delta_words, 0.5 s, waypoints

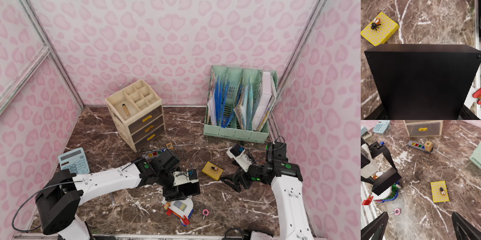R 182 715 331, -66 66 38, 61 17 77, 95. L -1 804 298, 56 83 -1, 6 -5 -100, 77. Camera 912, -1 77 63, 100 1 0

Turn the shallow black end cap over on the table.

R left 81 up 22 away 24 tipaway 13 ccw 15 tipleft 18 open 1 L left 20 up 59 away 48 tipaway 3 cw 2 tipright 31 close 15
